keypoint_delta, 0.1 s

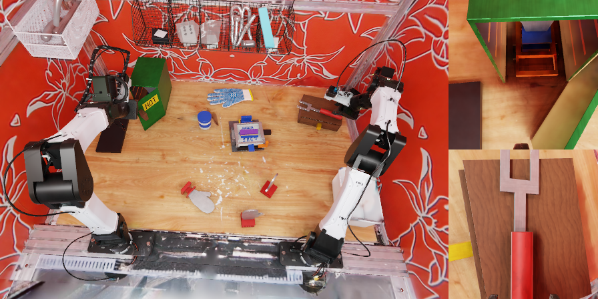R 465 741 628, -29 85 45, 39 -32 86, 34. L -326 708 590, 5 73 69, 100 2 -9, 0. Camera 857, 2 86 50, 100 -2 0

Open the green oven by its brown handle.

R500500500502499504498502496 L559493472459494509459495498
